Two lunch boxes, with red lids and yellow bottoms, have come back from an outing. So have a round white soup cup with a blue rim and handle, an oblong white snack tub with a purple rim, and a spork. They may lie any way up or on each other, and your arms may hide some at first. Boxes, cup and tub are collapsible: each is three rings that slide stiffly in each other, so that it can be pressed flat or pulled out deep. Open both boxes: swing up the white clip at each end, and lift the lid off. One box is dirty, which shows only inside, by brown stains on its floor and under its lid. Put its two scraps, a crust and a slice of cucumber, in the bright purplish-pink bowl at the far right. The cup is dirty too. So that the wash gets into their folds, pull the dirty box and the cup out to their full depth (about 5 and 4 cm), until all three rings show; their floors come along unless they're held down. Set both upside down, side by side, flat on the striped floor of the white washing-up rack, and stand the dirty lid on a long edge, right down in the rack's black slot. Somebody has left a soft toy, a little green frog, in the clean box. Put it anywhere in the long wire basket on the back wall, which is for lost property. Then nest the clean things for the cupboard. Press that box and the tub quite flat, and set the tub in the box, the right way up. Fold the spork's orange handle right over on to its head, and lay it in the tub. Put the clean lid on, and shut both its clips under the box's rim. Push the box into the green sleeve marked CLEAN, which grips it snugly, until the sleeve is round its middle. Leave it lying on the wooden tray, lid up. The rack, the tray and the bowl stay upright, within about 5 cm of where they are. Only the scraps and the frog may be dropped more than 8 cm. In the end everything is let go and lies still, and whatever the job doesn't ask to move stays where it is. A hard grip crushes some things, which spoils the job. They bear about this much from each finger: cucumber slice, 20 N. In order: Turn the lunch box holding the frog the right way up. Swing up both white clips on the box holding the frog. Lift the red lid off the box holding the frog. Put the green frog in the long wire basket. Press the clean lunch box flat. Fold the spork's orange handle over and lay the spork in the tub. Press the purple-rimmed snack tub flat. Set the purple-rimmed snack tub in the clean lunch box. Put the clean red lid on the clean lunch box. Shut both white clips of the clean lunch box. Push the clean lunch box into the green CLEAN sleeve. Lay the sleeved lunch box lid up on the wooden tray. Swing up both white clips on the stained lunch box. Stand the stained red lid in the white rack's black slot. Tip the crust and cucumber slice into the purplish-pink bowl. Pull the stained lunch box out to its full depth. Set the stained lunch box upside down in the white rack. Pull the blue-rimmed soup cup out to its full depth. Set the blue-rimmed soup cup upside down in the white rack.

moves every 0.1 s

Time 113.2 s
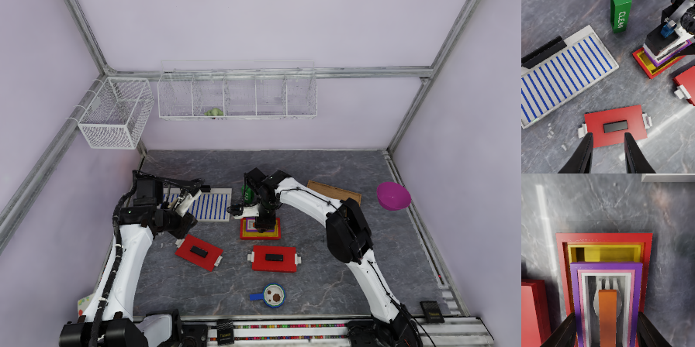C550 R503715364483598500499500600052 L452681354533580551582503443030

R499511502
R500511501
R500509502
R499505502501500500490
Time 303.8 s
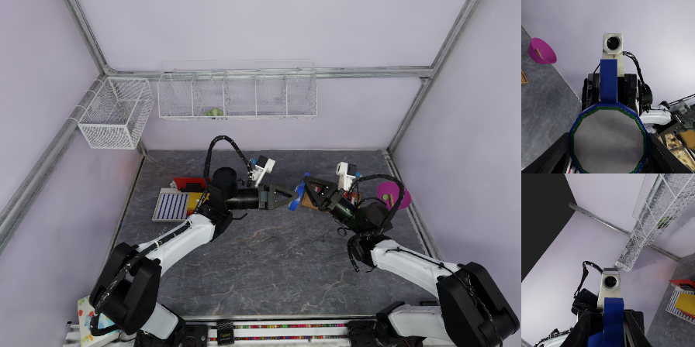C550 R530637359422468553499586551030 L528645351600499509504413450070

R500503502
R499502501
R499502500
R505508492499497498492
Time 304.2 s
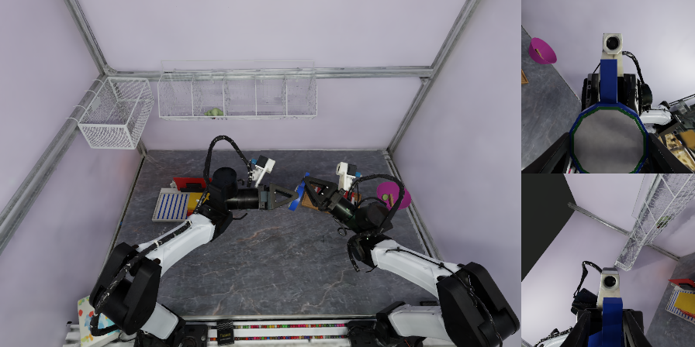C550 R530637359422468553499586551029 L528645351600499509503413450070

R511513484499495496492
R505522473499491493484
R494527464499488491485
R488524471499489492488 L499500502
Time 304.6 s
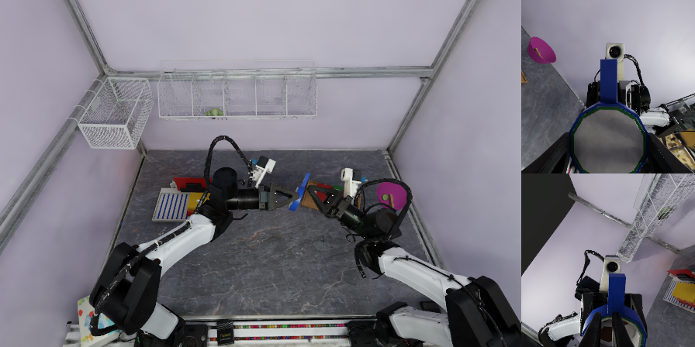C550 R532639352417471548499586552007 L528645351600499508503413450070

R481523481498491492492
R476521488497493493495
R475517495497495495500
R477513502498498496500
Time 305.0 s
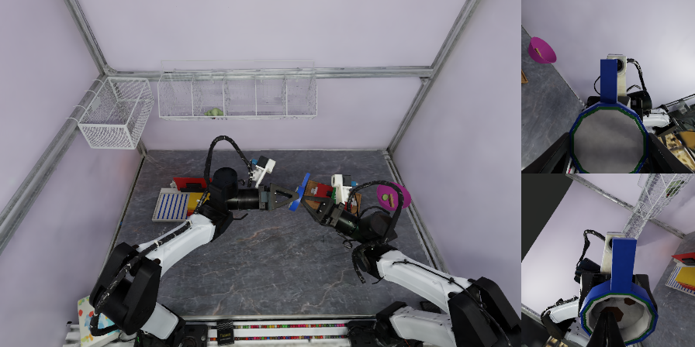C550 R526643347412475540499586551000 L528645351600499508504413450070

R481508508498500497500
R483503509
R485501509
R485502508
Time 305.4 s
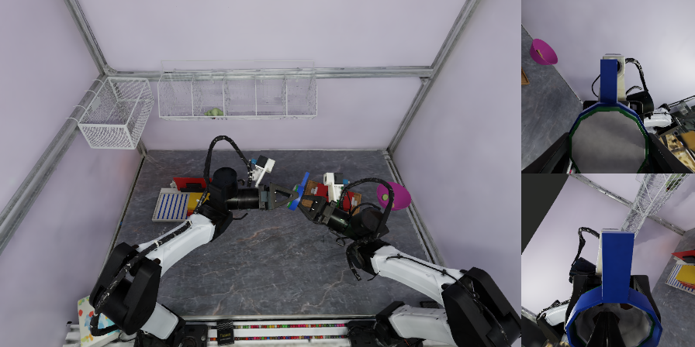C550 R522643349411476540499587550000 L528645352600499510504413450070

R485502507
R486502507
R487502506
R487502505
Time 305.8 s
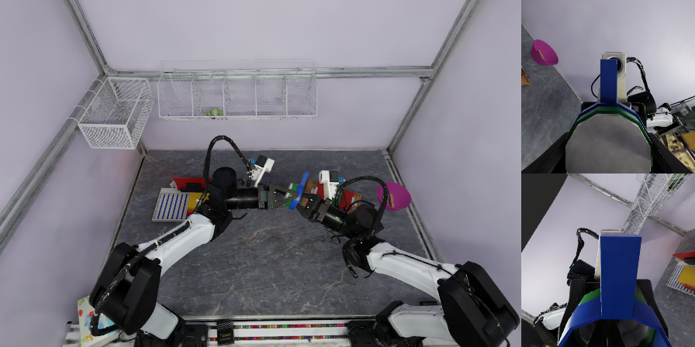C550 R519642350411476540499587550000 L527645352599499510504414450070

R487502505 L501500498
R487502505 L501500498
R489502504 L501500498
R491503503
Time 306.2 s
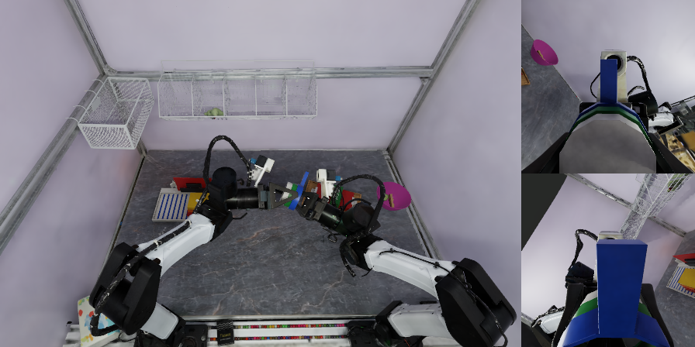C550 R517642351412476541500587550000 L527645352600499510504414450070

R492503502
R492504501
R493504501
R492504501
R493504501 L501500498
